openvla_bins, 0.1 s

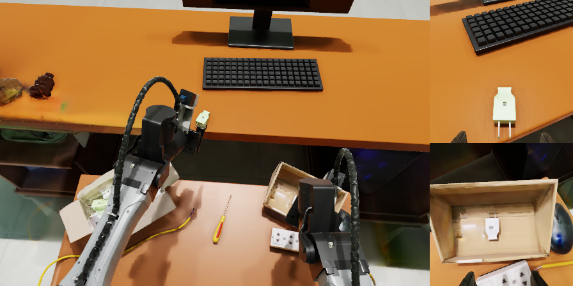R 233 157 680, 29 -6 95, 86 44 -24, 46. L -55 -52 720, 37 -44 82, 90 38 -20, 60. Camera 850, 1 -46 -89

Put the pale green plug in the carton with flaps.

128 128 128 128 128 128 128 131 126 134 127 127 129 168
